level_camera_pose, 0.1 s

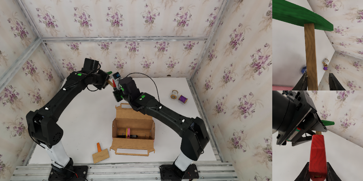R -106 586 513, -54 42 73, 79 -4 61, 26. L -165 607 595, 40 69 61, 47 -72 51, 36. Camera 885, 1 76 65, 100 -1 0
R473646378446542573579496561026 L459652399540569561547428551036

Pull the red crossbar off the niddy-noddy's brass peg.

R473646378445542573579496561000 L459652398539569561547428552039
